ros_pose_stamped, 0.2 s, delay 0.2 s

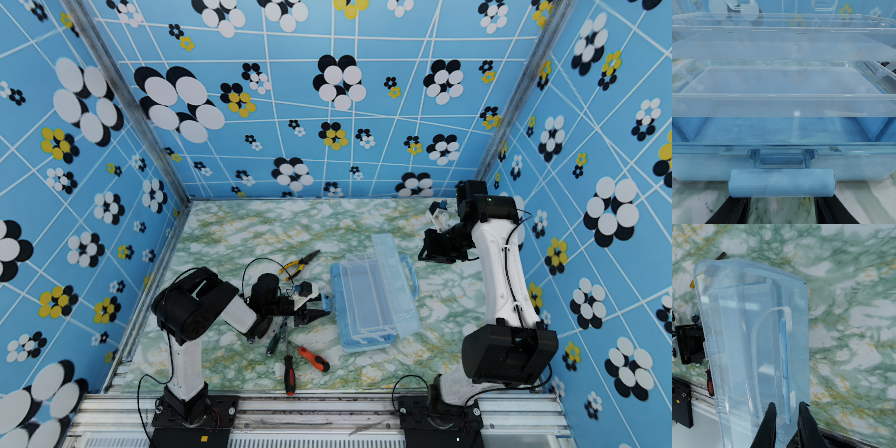R 302 -270 261, 20 35 -91, 7 -93 -35, 16. L 262 -12 63, 13 -96 -24, -99 -14 1, 45. Camera -114 -53 901, 63 1 -77, 1 -100 -1
right_pose: {position: {x: 0.3015, y: -0.2697, z: 0.2606}, orientation: {x: -0.978, y: -0.018, z: -0.104, w: 0.179}}
right_gripper: {position: 0.0158}
left_pose: {position: {x: 0.2616, y: -0.0117, z: 0.0632}, orientation: {x: 0.597, y: -0.516, z: 0.460, w: 0.408}}
left_gripper: {position: 0.0452}

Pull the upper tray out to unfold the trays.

right_pose: {position: {x: 0.2580, y: -0.2076, z: 0.2827}, orientation: {x: -0.978, y: 0.029, z: -0.199, w: 0.050}}
right_gripper: {position: 0.0170}
left_gripper: {position: 0.0338}
